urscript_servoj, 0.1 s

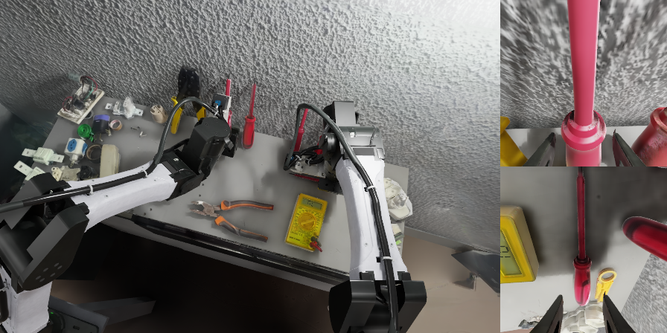R joints 17 148 142 -79 12 -75, 501 -191 59, 15 -17 -98, 99 5 14, 36. L joints -27 130 84 12 -23 -15, 560 108 64, 86 2 -51, 2 -100 -1, 52. Camera 216 -70 750, 34 11 -93, 31 -95 0
servoj([0.3001, 2.5796, 2.4727, -1.3785, 0.2145, -1.3143]) # right
rq_move(155) # right
servoj([-0.4626, 2.2674, 1.4590, 0.2048, -0.4097, -0.2575]) # left
rq_move(111) # left

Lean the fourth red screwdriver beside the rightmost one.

servoj([0.2977, 2.5726, 2.3765, -1.3014, 0.2234, -1.3086]) # right
rq_move(156) # right
servoj([-0.4627, 2.2470, 1.4583, 0.2050, -0.4138, -0.2579]) # left
rq_move(107) # left
